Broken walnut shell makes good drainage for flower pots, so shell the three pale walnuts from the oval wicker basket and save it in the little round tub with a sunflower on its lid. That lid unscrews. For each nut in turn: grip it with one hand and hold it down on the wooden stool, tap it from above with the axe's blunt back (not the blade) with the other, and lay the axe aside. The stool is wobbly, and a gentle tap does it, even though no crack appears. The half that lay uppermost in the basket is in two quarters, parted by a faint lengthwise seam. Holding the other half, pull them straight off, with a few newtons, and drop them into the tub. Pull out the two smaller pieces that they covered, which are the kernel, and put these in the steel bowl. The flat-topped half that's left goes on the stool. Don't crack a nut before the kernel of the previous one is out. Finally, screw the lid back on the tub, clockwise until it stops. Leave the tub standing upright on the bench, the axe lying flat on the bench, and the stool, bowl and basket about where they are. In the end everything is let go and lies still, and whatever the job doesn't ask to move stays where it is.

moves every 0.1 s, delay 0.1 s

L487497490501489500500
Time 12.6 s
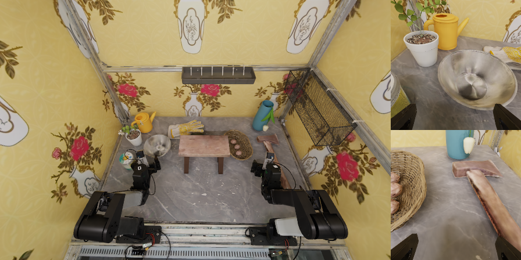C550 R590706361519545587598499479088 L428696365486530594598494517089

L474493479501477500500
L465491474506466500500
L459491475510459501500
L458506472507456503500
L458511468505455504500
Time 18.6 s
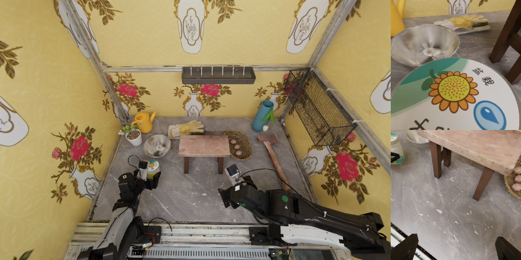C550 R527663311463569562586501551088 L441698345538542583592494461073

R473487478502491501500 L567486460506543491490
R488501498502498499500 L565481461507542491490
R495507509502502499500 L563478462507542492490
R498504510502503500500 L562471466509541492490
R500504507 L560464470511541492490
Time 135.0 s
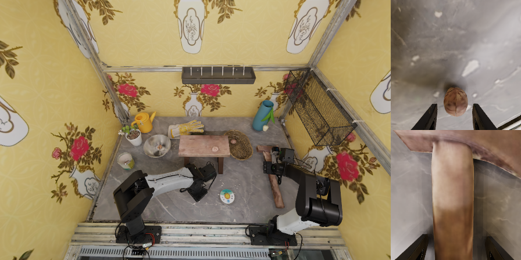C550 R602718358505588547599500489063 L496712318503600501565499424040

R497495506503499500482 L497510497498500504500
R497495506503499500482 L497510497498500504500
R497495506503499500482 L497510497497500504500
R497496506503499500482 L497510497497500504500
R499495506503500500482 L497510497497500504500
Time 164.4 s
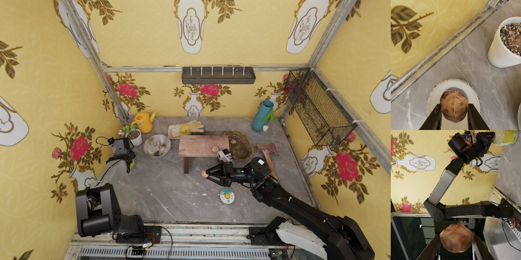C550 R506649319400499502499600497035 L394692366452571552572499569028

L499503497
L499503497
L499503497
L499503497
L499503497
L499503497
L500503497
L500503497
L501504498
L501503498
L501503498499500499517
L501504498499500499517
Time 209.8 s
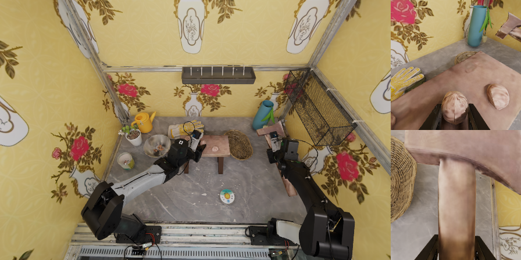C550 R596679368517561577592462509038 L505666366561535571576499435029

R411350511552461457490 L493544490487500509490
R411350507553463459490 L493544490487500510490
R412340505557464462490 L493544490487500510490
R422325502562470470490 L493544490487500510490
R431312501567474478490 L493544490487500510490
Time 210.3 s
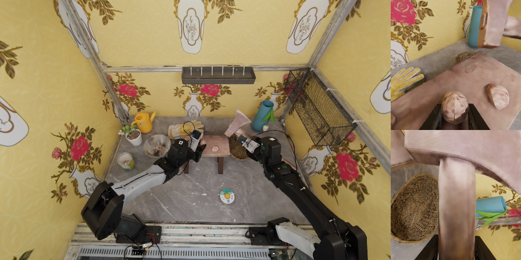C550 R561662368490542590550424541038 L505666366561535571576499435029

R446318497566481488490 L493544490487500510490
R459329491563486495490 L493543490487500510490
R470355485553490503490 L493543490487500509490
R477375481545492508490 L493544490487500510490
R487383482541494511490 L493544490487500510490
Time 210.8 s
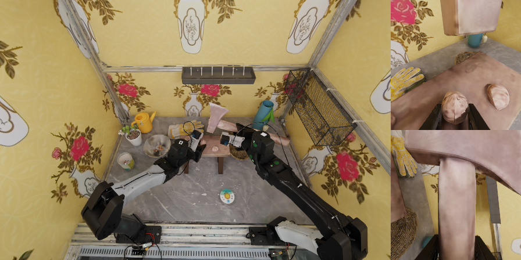C550 R541641370472520594521406527038 L505666366561535571576499435029

R494385485539496513490 L493543490487500510490
R499385487539497514490 L493543490487500509490
R500386488538497514490 L493544490487500510490
R499386487538496514490 L493544490487500510490
R498387487538496514490 L493543490487500510490
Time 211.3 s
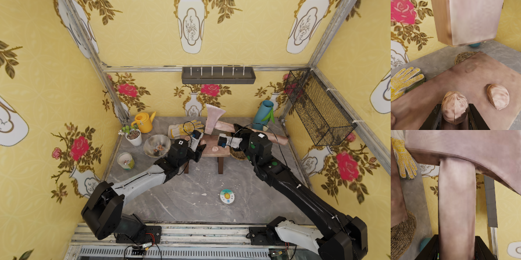C550 R539641369471520594519405526038 L505666366561535571576499435029

R498386487538496514490 L493543490487500510490
R498386487538496515490 L493544490487500510490
R498387487538496515490 L493543490487500510490
R498387487538495515490 L493544490487500510490
R496384488535498516490 L493543490487500510490
R495381489533500517490 L493543490487500510490
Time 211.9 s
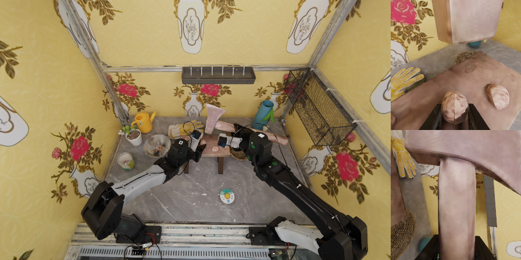C550 R539641369472519594519405525038 L505666366561534571576499435029

R494383481542500524490 L493543490487500510490
R496384473551498531490 L493544490487500510490
R491454481541496524490 L493544490487500510490
R488522490527495514490 L493543490487500510490
R491511492524496512490 L493543490487500510490
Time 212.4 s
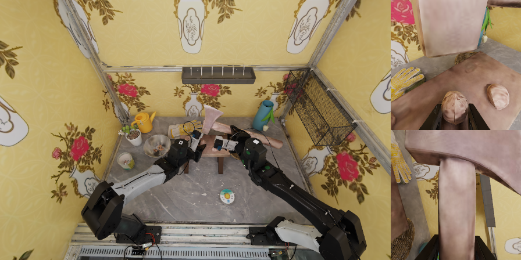C550 R536646368473511596523404518038 L505666366561534571576499435029

R491482494524496512490 L493544490487500510490
R489421491518493504490 L493543490487500510490
R488389486508489493490 L493543490487500510490
R492351491514487494490 L493543490487500510490
R499321497526486502490 L493543490487500510490
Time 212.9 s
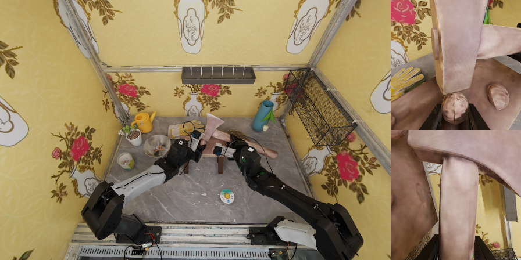C550 R536656368476520595523406526038 L505666366562535571576499435029

R511336506529490516490 L493543490487500510490
R524363511527496524490 L493543490487500510490
R537418510515505531490 L493543490487500510490
R543459508503509535490 L493543490487500510490
R553485501498516540490 L497515495494500505490
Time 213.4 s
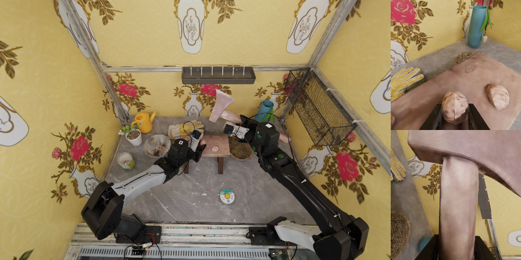C550 R545632374476518595532408525038 L505666366562535571576499435029

R560494497499521544490 L500486501500500500490
R566496494503526544490 L509474486501511496490
R569489494508530542490 L518462470503522491490
R563488502509528538490 L519454448507533485490
R556492511507524536490 L517447432511540480490
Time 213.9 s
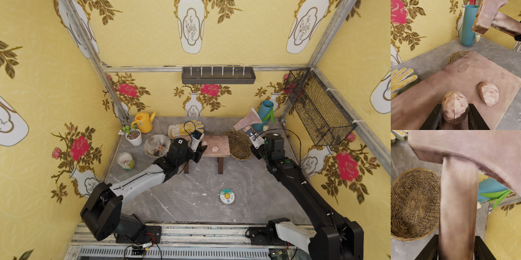C550 R576669369505554584579446530038 L507664363569534564569496427029

R549502522502519534490 L510454422512542480490
R542517532497513532490 L507460419513542481490
R531526536496507527490 L507464420512541483490
R522524538498502523490 L506465421512540483490
R512508542508498513490 L502468430512536485490
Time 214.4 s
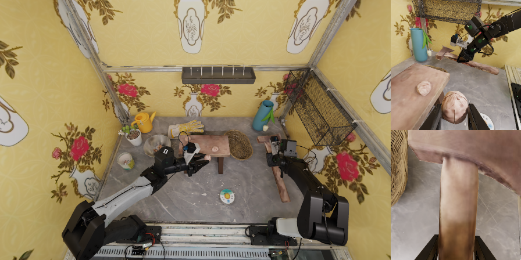C550 R600697364512580559599484503038 L509656339594516531532491406029

R507496547517495506490 L497474437511531488490
R498498534514493503490 L491483456508520492490
R493511518508493504490 L486490473505511494490
R492504515507492503528 L488492485503505496490
R492499514506492503528 L493492492502503497490
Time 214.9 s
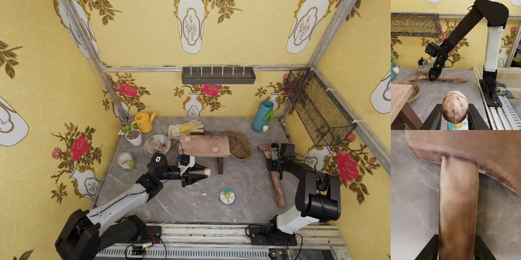C550 R604717362505589545600496496043 L507653321600504500500497400029

R492498513505492503518 L497489492502502497490
R491495512505492503500 L498489493502502497490
R491494511505492503500 L498490494502502497490
R491494511505492503500 L498490494502501498490
R491494510504492503500 L498491495502501498490
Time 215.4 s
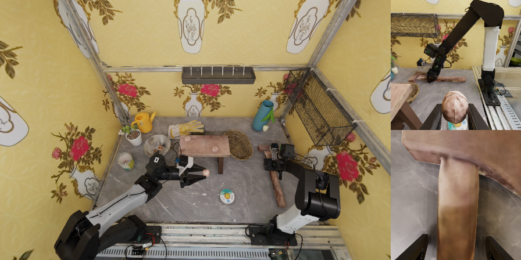C550 R604718363505589546600496496065 L506653321600503499499498400029

R491495510504492503500 L498491495
R491495510504492503500 L498491495
R491495510504492503500 L498492495
R491495510504492503500 L498491495
R491495510504492503500 L498491495
R492495510504493503500 L498491495
R494494509504494502500 L498491495
R497494507503496501500 L498491495
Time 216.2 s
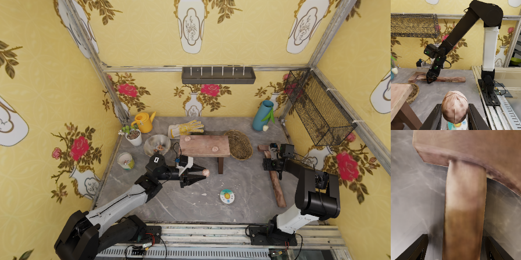C550 R603718364502588547600498500065 L506652321600503499499498400029

R498494506503498501500 L498493495
R499494506503498500500 L499495497
R500495506 L500499498
R500495505
R500495505
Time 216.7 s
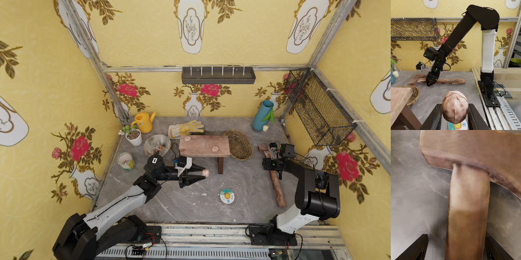C550 R602717364501587548600499501065 L505650320600501499499500400029

R499496504
R499496504
R500496504
R499496504
R499496504
R499496504
R499496504
R499496504
R500496503
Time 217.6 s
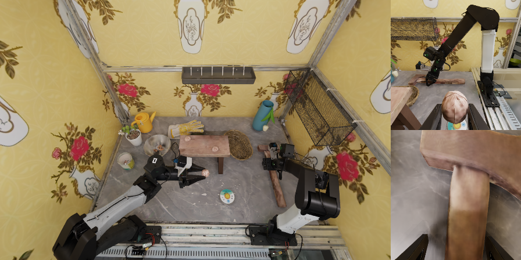C550 R602717365500587549600498502065 L505650320600501499499499400029

R500496503
R500496503
R501496503
R501496503
R497486498499500502500
R494477494496499504500 L501500500
R481463497501503514500
